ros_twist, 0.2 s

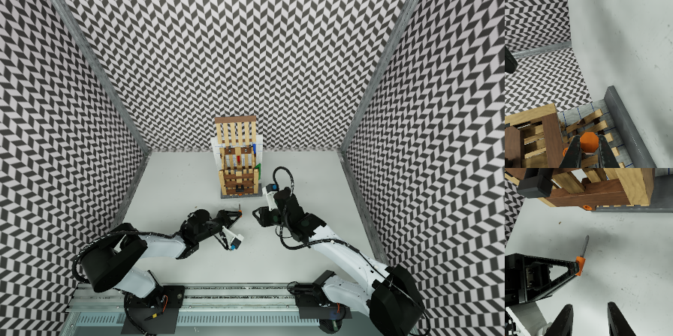R 253 -73 168, 47 63 -62, 36 -78 -52, 27. L 272 6 112, 56 -77 -30, -6 33 -94, 12. Camera -113 -59 887, 63 1 -77, 0 -100 -1

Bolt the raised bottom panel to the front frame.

right_twist: {linear: {x: 0.001, y: 0.001, z: -0.003}, angular: {x: 0.00, y: 0.00, z: 0.00}}
right_gripper: {position: 0.026}
left_twist: {linear: {x: -0.001, y: -0.002, z: -0.004}, angular: {x: 0.00, y: 0.03, z: 0.00}}
left_gripper: {position: 0.000}
